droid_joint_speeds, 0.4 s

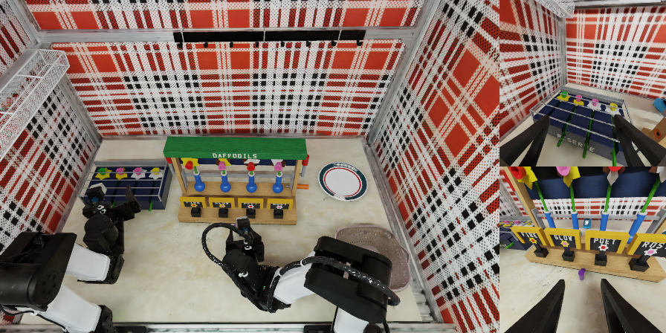R joints 66 96 27 41 52 25, 263 -40 103, 94 17 -30, 16 -99 -4, 51. L joints -2 91 11 78 -18 -5, 365 342 162, 96 28 -2, 28 -96 7, 93. Camera -130 -72 877, 64 1 -77, 0 -100 -1

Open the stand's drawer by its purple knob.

[-0.05, 0.41, 0.54, -0.73, -0.04, 0.57, 0.46, 0.00, 0.00, 0.00, 0.00, 0.00, 0.00, 0.00]
